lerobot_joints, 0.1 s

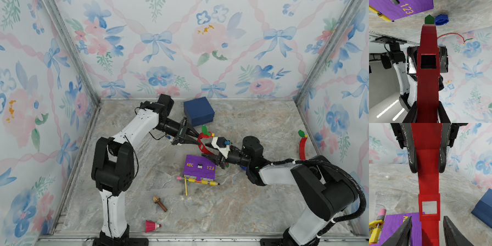R joints 27 99 37 49 -41 -17, 330 -14 138, 36 91 -18, 93 -34 14, 41. L joints -20 114 98 -62 68 -91, 334 21 205, -24 -90 -36, 93 -32 17, 24. Camera -119 70 881, 62 0 -78, 0 -100 0
{"right_j1.pos": 26.8, "right_j2.pos": 98.8, "right_j3.pos": 36.7, "right_j4.pos": 49.1, "right_j5.pos": -40.7, "right_j6.pos": -17.4, "right_grip.pos": 45, "left_j1.pos": -19.7, "left_j2.pos": 113.9, "left_j3.pos": 97.7, "left_j4.pos": -62.2, "left_j5.pos": 68.1, "left_j6.pos": -91.2, "left_grip.pos": 26}

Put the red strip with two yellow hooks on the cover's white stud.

{"right_j1.pos": 27.3, "right_j2.pos": 98.5, "right_j3.pos": 38.1, "right_j4.pos": 48.9, "right_j5.pos": -40.1, "right_j6.pos": -17.5, "right_grip.pos": 46, "left_j1.pos": -19.7, "left_j2.pos": 113.9, "left_j3.pos": 97.7, "left_j4.pos": -62.2, "left_j5.pos": 68.1, "left_j6.pos": -91.2, "left_grip.pos": 14}
